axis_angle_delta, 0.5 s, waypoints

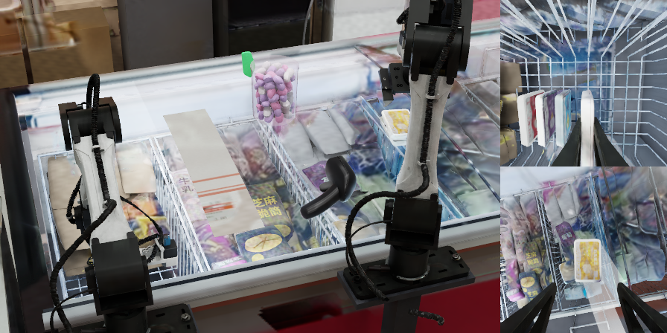R 395 -418 508, 47 -9 -88, -21 -98 -1, 84. L 360 159 175, 3 -35 -94, -100 -1 -3, 15. Camera -874 312 1351, 78 -25 -58, -30 -95 0

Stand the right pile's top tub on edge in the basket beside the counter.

right position: 0.0 0.1 0.0; rotation: -0.60 0.60 -0.53 0.3; gripper: 8.6
left position: -0.7 0.4 -2.8; rotation: 0.55 0.83 0.00 1.5; gripper: 1.3
